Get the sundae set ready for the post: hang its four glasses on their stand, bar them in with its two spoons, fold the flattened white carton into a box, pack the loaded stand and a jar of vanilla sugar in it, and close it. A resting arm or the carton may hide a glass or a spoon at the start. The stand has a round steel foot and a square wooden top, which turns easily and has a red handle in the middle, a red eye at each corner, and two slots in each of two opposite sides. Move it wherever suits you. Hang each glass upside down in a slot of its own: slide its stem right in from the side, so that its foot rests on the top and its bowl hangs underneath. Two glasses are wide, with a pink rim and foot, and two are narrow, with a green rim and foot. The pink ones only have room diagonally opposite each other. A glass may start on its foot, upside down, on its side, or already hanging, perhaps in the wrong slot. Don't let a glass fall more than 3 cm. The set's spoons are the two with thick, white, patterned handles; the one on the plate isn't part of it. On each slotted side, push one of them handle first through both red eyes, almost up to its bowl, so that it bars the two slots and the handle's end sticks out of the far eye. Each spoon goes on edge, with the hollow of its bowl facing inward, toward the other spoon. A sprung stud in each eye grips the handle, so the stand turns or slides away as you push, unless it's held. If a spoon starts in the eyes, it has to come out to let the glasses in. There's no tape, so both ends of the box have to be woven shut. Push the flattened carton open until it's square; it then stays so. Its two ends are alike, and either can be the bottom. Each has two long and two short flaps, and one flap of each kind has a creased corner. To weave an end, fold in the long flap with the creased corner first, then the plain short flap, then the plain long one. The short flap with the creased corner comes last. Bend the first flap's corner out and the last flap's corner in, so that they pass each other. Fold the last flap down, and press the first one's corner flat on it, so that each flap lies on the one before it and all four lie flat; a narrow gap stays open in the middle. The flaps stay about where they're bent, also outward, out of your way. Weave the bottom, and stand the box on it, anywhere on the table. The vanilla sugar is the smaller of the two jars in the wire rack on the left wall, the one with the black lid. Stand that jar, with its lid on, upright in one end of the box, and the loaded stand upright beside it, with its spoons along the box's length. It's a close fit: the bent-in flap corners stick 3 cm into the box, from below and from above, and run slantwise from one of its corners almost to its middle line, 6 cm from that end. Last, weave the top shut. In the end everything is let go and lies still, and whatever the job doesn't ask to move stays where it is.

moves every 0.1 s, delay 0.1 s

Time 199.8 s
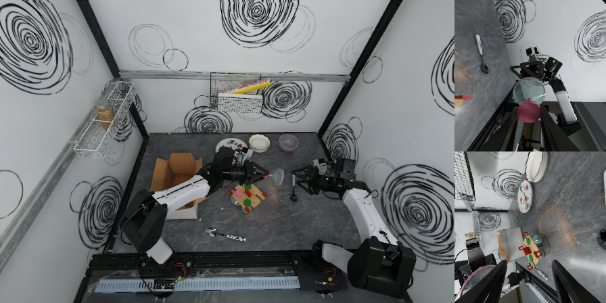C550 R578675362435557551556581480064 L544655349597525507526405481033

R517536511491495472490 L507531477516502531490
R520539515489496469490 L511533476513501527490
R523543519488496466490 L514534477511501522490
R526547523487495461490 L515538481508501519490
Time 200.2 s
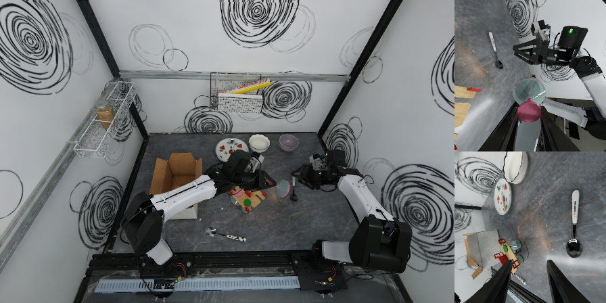C550 R582684367450575544575563479051 L549660341589545508545416468033

R531549525486495458493 L516537484507501518490
R532546522487496459495 L515532487509504520490
R532542518488497462500 L514528488511507523490
R528533511490498468500 L507524493512509526490
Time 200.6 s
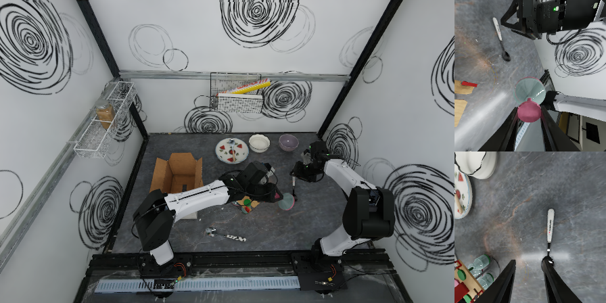C550 R589700378482593531595525480041 L558672334579561508559430459033

R524525508491498474500 L499525496512511529490
R517515502494499482500 L490527499511512531490
R511508498495500489500 L484528499510513533490
R506505494496501493500 L480529497509513535490
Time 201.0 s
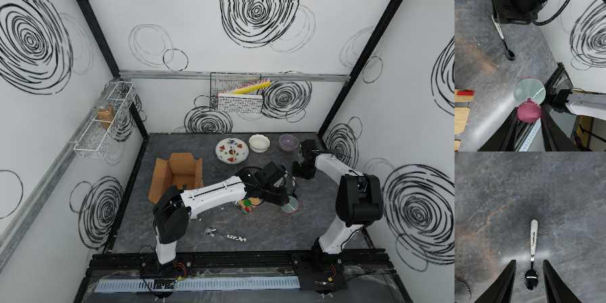C550 R594705382500596527598505481041 L562675334563577508567450445033

R503505493496501496500 L479529496509514536490
R501506493496500497500 L477528495509514537490
R501506493495500498500 L474528495509514537490
R500506493495500498500 L472532496508513535490
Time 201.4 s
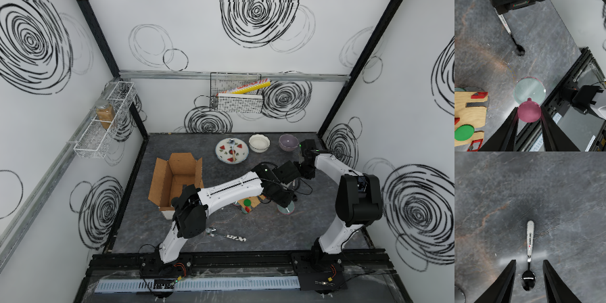C550 R595705382502596527598503481041 L563680335542590511569476432033

R500505494496500499500 L469536498506511533490
R500502496 L469542500504508526490
R500500498 L471545503502505519490
L470537509501503513490
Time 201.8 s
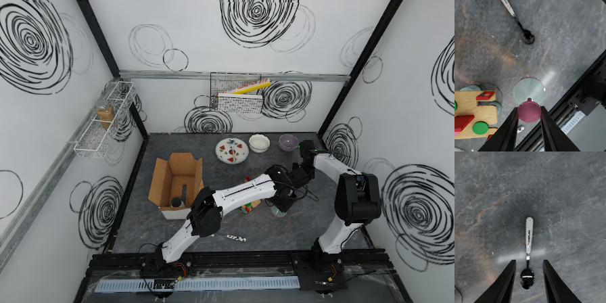C550 R595706380504597523598501481041 L558691334521597513566495425033

L473527515501502508490
L476509520501501503490
L476498524
L481490517
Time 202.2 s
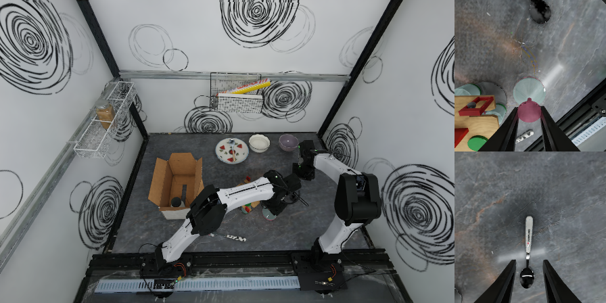C550 R595706380504597523598501481041 L553701339515598512566499425033

L486487507
L489488499
L488490497
L488492496
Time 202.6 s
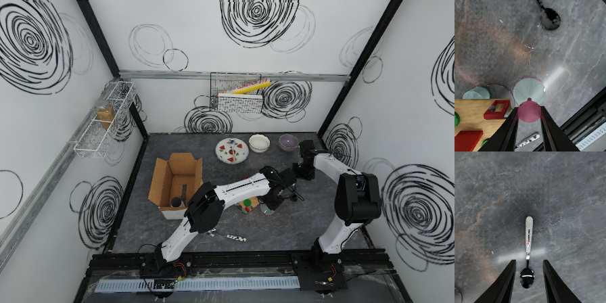C550 R595706380504597523598501481041 L552700342517598513566499425033

L488492496
L490492496
L491495497
L493500498
